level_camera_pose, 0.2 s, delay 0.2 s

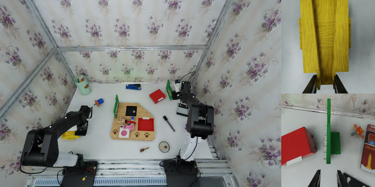R 278 761 631, -10 71 70, 99 -1 15, 26. L -413 833 340, -34 94 3, -7 -5 100, 28. Camera 887, 0 77 64, 100 0 0
R570690408490571570599499515026 L397708335466594503493495600028

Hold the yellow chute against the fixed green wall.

L407704343463593507518499598000
